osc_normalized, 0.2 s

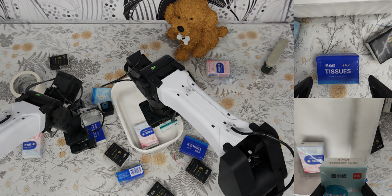R 343 -74 96, 6 -13 -99, 43 -89 14, 44. L 315 144 47, 10 -29 -95, -93 -38 2, 90. Camera 52 -39 808, 44 2 -90, 2 -100 -1

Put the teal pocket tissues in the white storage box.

[-0.001, 0.003, 0.000, 0.000, 0.000, 0.000, 0.32, 0.002, -0.001, 0.000, 0.000, 0.000, 0.000, -0.99]
